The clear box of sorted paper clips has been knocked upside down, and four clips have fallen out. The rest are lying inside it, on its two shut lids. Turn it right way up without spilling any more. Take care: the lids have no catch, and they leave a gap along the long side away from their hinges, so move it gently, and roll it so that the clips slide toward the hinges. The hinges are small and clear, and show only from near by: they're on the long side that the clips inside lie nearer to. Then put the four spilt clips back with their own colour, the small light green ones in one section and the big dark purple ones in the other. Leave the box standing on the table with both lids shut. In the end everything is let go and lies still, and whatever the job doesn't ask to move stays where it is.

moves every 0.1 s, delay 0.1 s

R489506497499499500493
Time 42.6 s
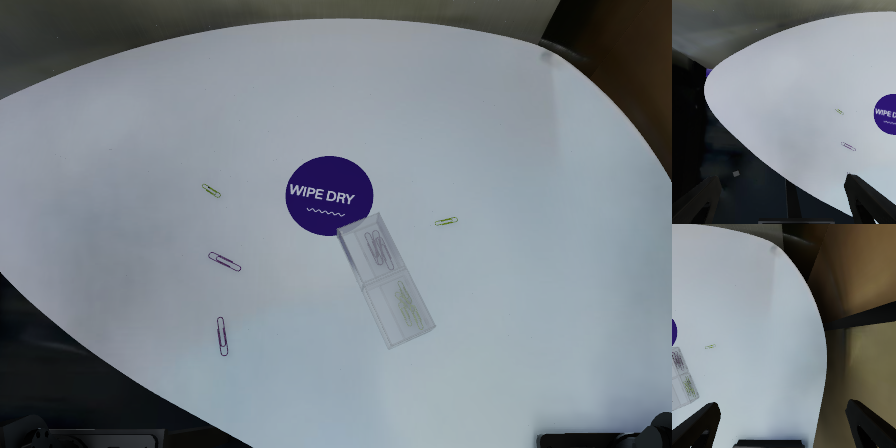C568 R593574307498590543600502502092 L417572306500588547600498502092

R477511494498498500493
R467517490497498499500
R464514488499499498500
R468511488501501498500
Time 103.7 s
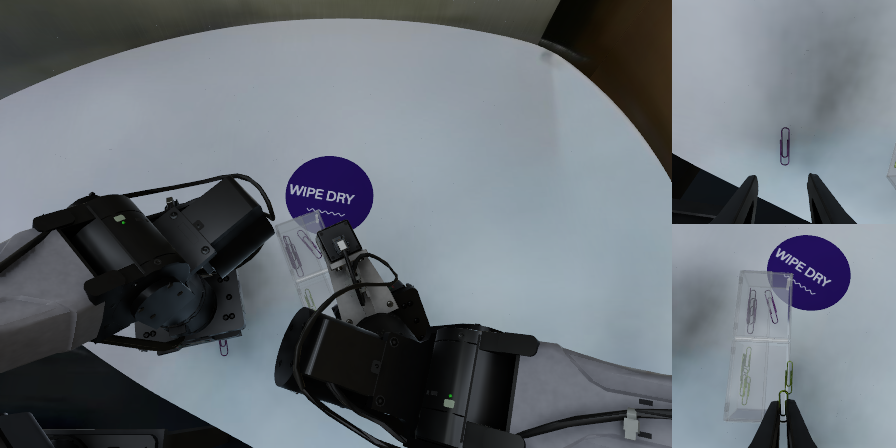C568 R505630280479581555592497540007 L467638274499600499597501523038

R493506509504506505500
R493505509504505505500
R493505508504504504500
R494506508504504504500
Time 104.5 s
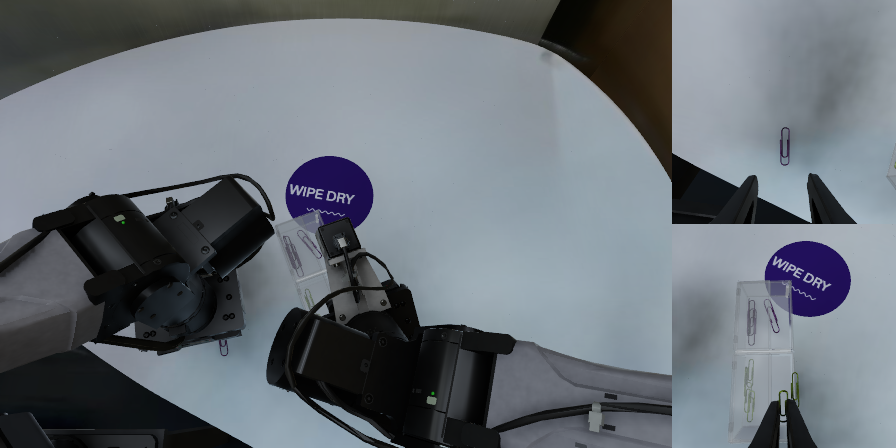C568 R504631282479578559594499535007 L467638274499600499597501523038

hold
hold
hold
hold
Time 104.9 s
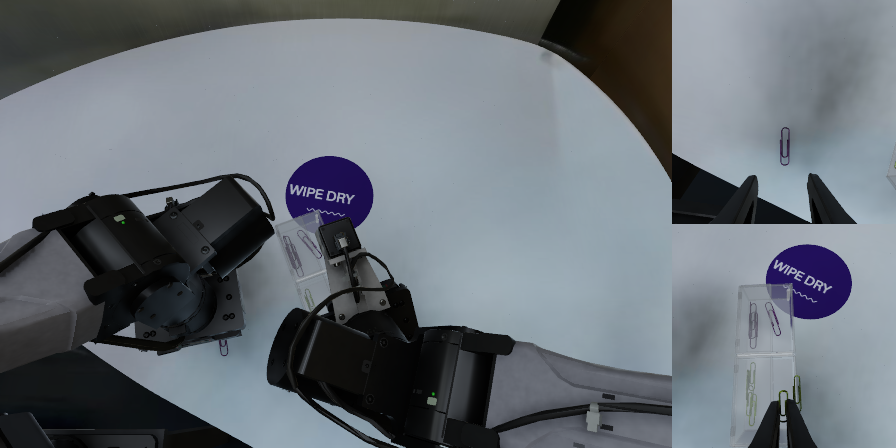C568 R503632283478577559594500535007 L467638274499600499597501523038

R500505502500498500500 L503508500
R499509504500497500500 L505516501
R498511502500496499500 L505524500
R497512502499497500500 L505529500
R496511501 L504528500
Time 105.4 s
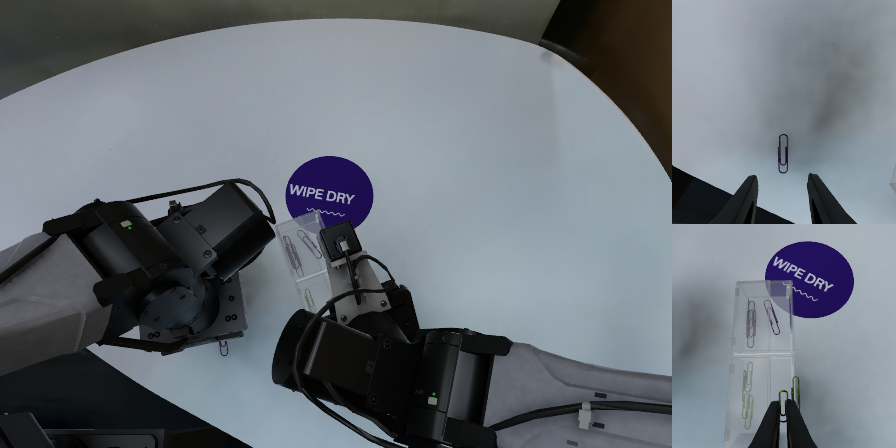C568 R503634283477577560593500536007 L467642274499600500597501523038

R497511501 L504524501
R497509501 L503520500
R498508501 L501519498
R498505500498498500521 L500515496
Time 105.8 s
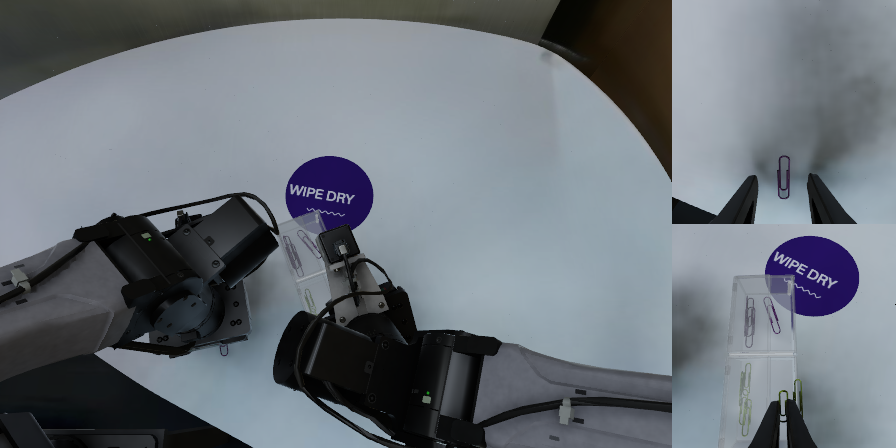C568 R503637283477577560593500536007 L467648274500600500597500523038

R498504500498498500521 L500511496
R498494499498498499513 L501507497499499501495
R498486499 L500507496499499501495
R511477501 L500507496499499501494
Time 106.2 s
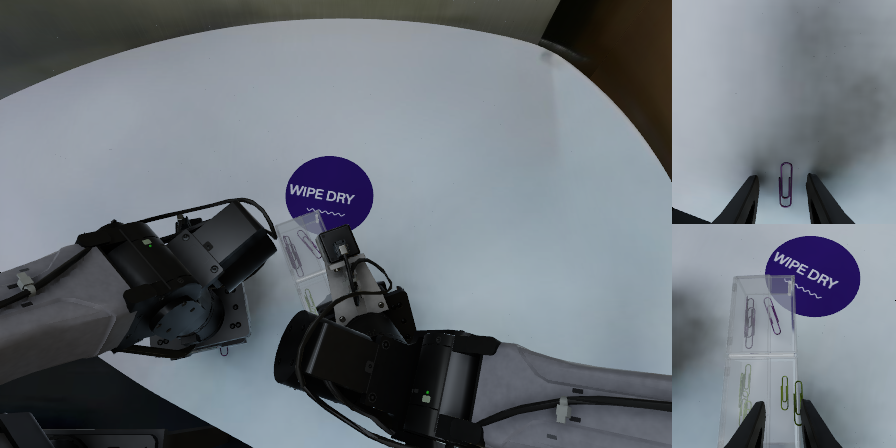C568 R503637283477577560593500536027 L467648274500600501597500523034

R522469503 L499507496499499501494
R521470502 L499507496498499502494
R530478500 L498507496498499502494
R539491498496497496500 L497507496498499502494
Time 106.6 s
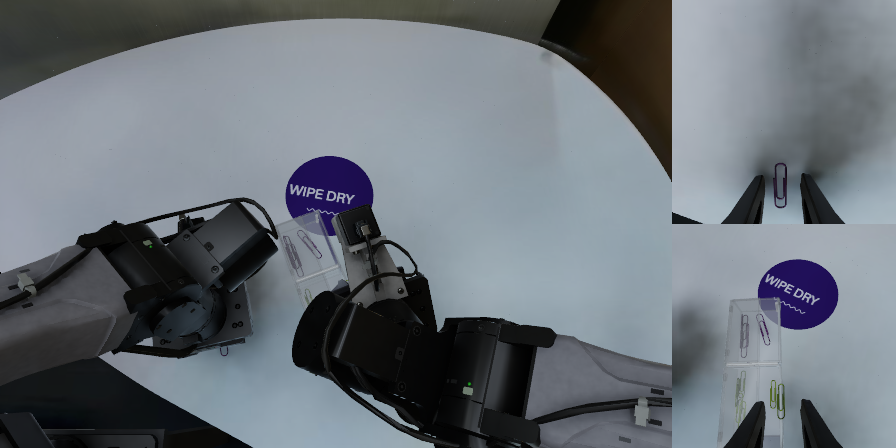C568 R507627286475574562594503535027 L468649275501600501597498523026

R546495498496497495500 L497507496498500502494
R545491499496497497500 L497507496498500503494
R543490499496496498500 L496507496498500503494
R542493498496496497500 L496507496498500503494
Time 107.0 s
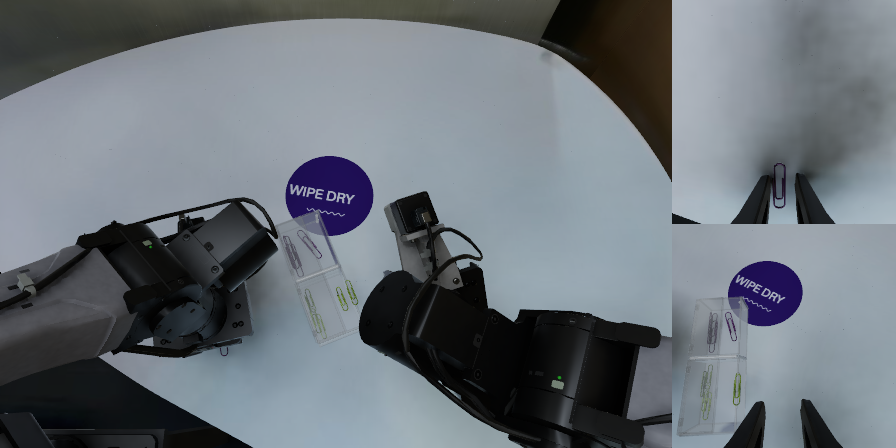C568 R522624288477575562595501532027 L468648275502600501597498523018

R543496497496495497540 L496507495498500503494
R543498496495494497540 L495507495498500503494
R541499496495494497540 L495507495498500503495
R538500495495494497525 L494507495498500504495
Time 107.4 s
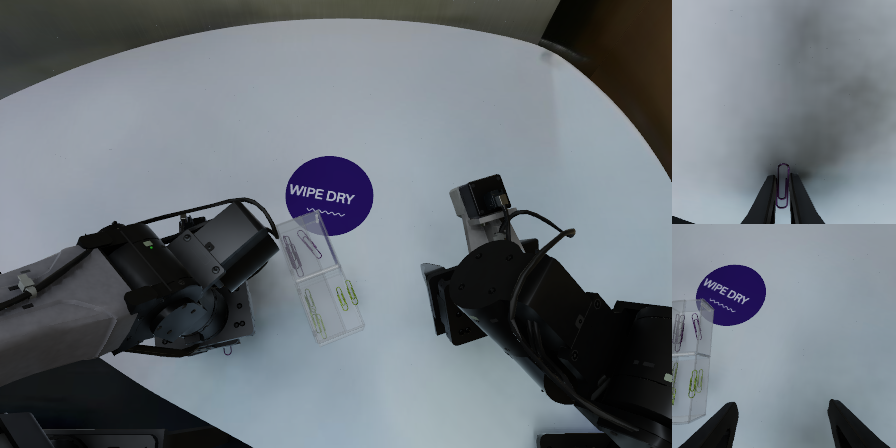C568 R537622291479575563595501530076 L468648275503600501597497523010

R532502493495492497515 L493507495498500504495
R528504492495492498500 L493507495497500504495
R522503491495492499500 L493507495497500504495
R514503491495492499500 L493507495498500504495
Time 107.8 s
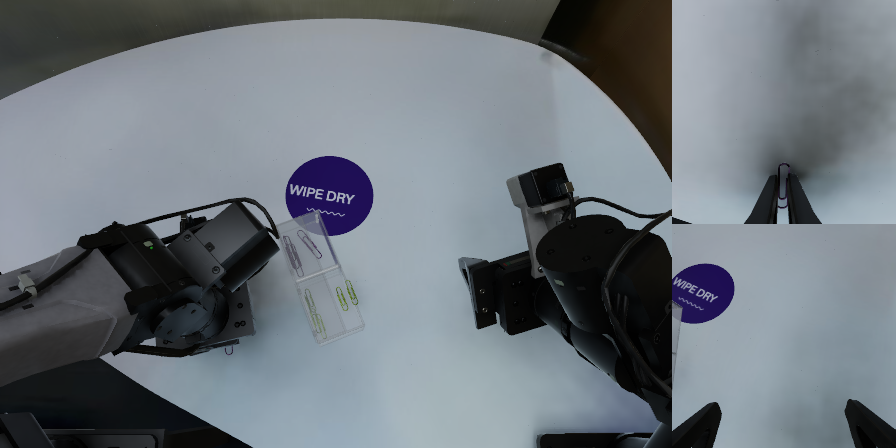C568 R548621292481575563596500529091 L469648275503600502597497523009

R509505491496492499500 L493507495498500504507
R507506491496492500500 L493507495497500504500
R506506491496493501500 L493507495498500504500
R505503492497494501500 L493507495498500504500
